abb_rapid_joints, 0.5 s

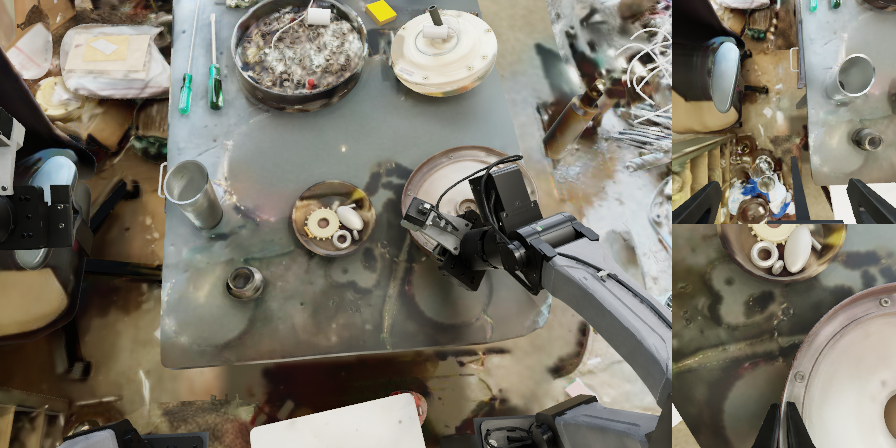R joints 18 80 52 -38 -16 -38, 278 -163 90, 25 38 -89, 86 -51 3, 7. L joints 13 78 98 -83 6 12, 282 357 296, 45 0 -89, -1 -100 -1, 92. Camera 6 10 885, 39 -2 -92, -5 -100 0
T_ROB_R: MoveAbsJ [18.5,80.4,51.6,-38.2,-15.6,-38.2], vmax, fine, tool0;
T_ROB_R: g_MoveTo 6.8;
T_ROB_L: MoveAbsJ [12.5,77.5,97.8,-83.0,6.3,11.8], vmax, fine, tool0;
T_ROB_L: g_MoveTo 91.8;

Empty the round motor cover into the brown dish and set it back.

T_ROB_R: MoveAbsJ [11.5,81.6,40.7,-11.5,-30.9,-35.7], vmax, fine, tool0;
T_ROB_R: g_MoveTo 0.0;
T_ROB_L: g_MoveTo 92.0;
